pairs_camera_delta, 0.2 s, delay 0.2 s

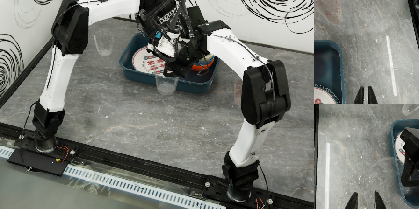R 35 -103 1332, -49 35 80, 39 -73 56, 21. L 50 -137 1427, 49 80 35, -39 56 -73, 6. Camera 1089, 0 -71 -70

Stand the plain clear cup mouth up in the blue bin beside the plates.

R: position x=+0 y=+0 z=+0 grip=+1 | L: position x=+0 y=+1 z=-5 rotation rx=-1.2 ry=+0.5 rz=-0.3 grip=-5
